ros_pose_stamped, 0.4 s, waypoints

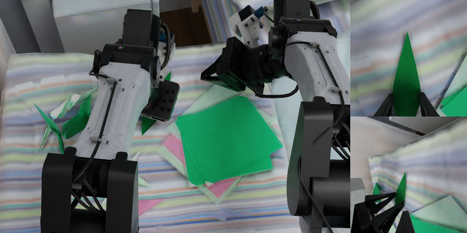R 537 -152 61, 37 68 -64, -16 -63 -76, 0. L 524 -51 15, 27 -18 -95, -53 -85 1, 39. Camera 63 13 810, 47 -11 -87, -22 -98 0
right_pose: {position: {x: 0.5369, y: -0.1525, z: 0.0607}, orientation: {x: -0.891, y: 0.153, z: -0.140, w: 0.404}}
right_gripper: {position: 0.0000}
left_pose: {position: {x: 0.5239, y: -0.0511, z: 0.0153}, orientation: {x: 0.949, y: -0.270, z: 0.154, w: 0.051}}
left_gripper: {position: 0.0387}

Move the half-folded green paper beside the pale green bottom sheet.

right_pose: {position: {x: 0.5370, y: -0.1525, z: 0.0609}, orientation: {x: -0.891, y: 0.153, z: -0.140, w: 0.403}}
left_pose: {position: {x: 0.5232, y: -0.0505, z: 0.0142}, orientation: {x: 0.949, y: -0.270, z: 0.154, w: 0.048}}
left_gripper: {position: 0.0520}
